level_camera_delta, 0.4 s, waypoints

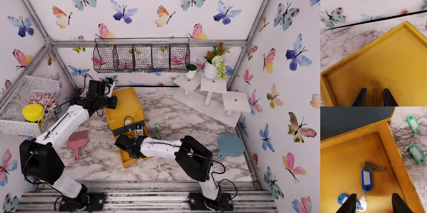R -107 819 383, -2 82 57, 100 0 3, 47. L -253 657 568, 17 69 71, 97 1 -24, 21. Camera 893, 0 78 62, 100 0 0

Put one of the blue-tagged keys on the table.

R484541524498492499499 L496526486490500502499
